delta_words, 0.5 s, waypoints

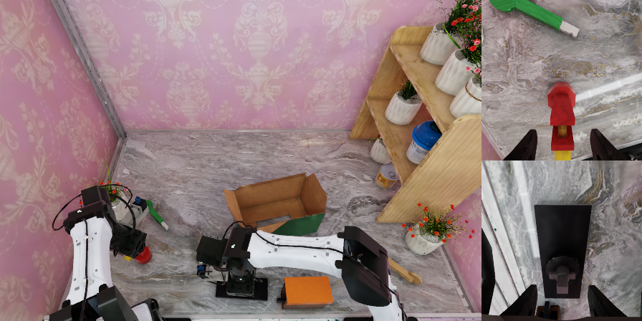R 1 829 229, 2 100 0, 7 0 100, 52. L -307 780 318, 7 98 19, 94 -1 -33, 54. Camera 891, 0 78 62, 100 0 0

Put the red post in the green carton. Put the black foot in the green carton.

R right 1 down 14 away 2 tipleft 1 open 1 L down 22 away 3 ccw 1 open 1
